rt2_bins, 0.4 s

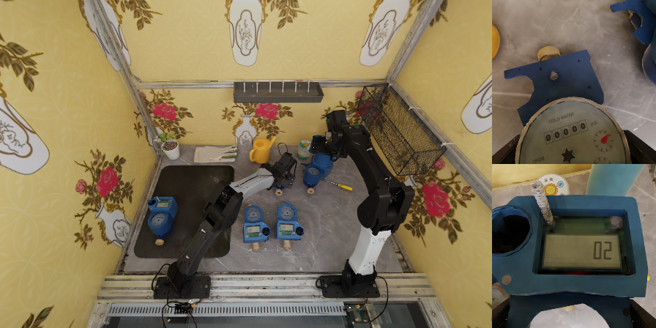R 473 -275 243, 51 -9 -85, -21 -98 -2, 86. L 455 -102 79, 56 -26 -79, -46 -89 -3, 78. Camera -138 65 883, 65 1 -76, 0 -100 -1

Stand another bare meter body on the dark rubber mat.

0 128 128 128 128 128 128 50 126 130 123 132 132 128 88
